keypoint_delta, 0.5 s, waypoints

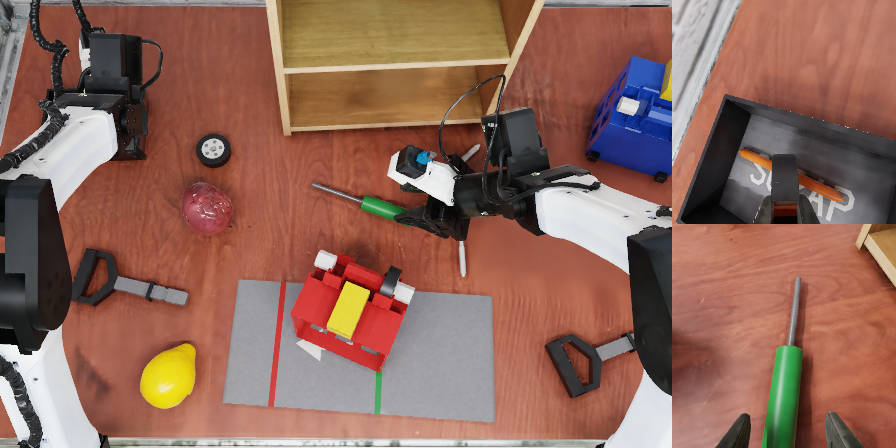R 102 807 358, -74 64 19, 24 0 97, 45. L -349 794 494, -50 72 48, 86 36 35, 14. Camera 855, 0 93 37, 100 0 0

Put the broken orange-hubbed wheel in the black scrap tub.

R500500500499500495501500504 L499497501488495497513505506
